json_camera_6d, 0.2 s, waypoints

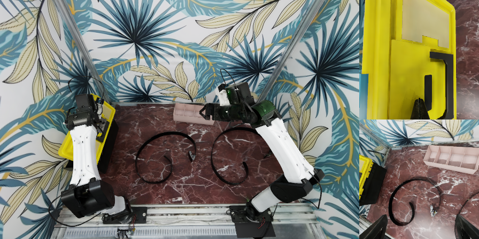R 134 -28 690, -47 -2 88, 88 5 47, 89. L -409 23 740, -44 9 89, 87 29 40, 0. Camera 891, 2 -61 -79
{"right": {"position": [0.134, -0.028, 0.690], "rotation": [0.053, -0.999, 0.010, 0.880, 0.052, 0.473], "gripper": 0.089}, "left": {"position": [-0.409, 0.023, 0.740], "rotation": [0.226, -0.951, 0.211, 0.868, 0.295, 0.399], "gripper": 0.000}}

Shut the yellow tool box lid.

{"right": {"position": [0.134, -0.028, 0.690], "rotation": [0.053, -0.999, 0.011, 0.880, 0.052, 0.472], "gripper": 0.089}, "left": {"position": [-0.450, 0.033, 0.758], "rotation": [0.235, -0.949, 0.212, 0.875, 0.301, 0.378], "gripper": 0.000}}
